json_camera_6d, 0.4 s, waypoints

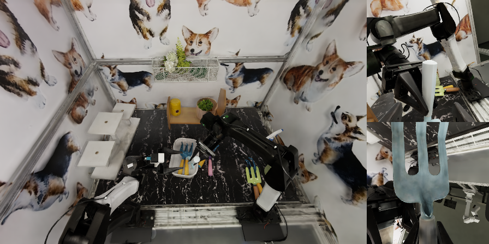R 47 171 656, -66 74 9, 72 67 -20, 20. L -16 159 620, 99 -10 -14, 4 93 -37, 56. Camera 872, 0 -64 -76
{"right": {"position": [0.047, 0.171, 0.656], "rotation": [0.209, 0.067, 0.976, 0.718, 0.667, -0.200], "gripper": 0.020}, "left": {"position": [-0.016, 0.159, 0.620], "rotation": [-0.164, -0.357, -0.920, 0.044, 0.929, -0.368], "gripper": 0.056}}

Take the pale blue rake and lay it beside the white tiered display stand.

{"right": {"position": [0.042, 0.173, 0.653], "rotation": [0.188, 0.120, 0.975, 0.711, 0.669, -0.219], "gripper": 0.000}, "left": {"position": [-0.013, 0.157, 0.621], "rotation": [-0.162, -0.370, -0.915, 0.038, 0.924, -0.380], "gripper": 0.056}}
